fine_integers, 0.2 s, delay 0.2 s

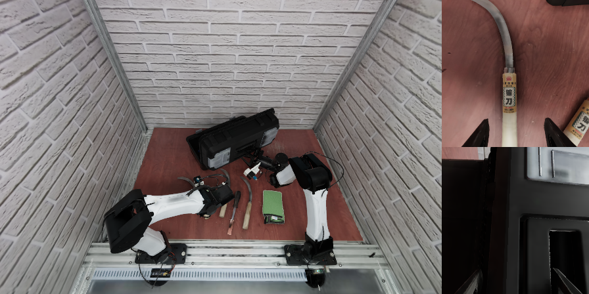R 432 -51 146, 38 92 12, -16 -6 99, 70. L 208 143 78, 49 19 -85, 41 -91 3, 58. Camera -129 75 878, 64 -1 -77, 0 -100 2
43237,-5135,14625,2549,18472,20271,7023,20804,14273,7788,-28755,-6289,-8237,5826

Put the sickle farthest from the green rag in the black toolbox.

43224,-5131,14642,2550,18470,20286,3758,21469,15608,5318,-28636,-6200,-8174,5846
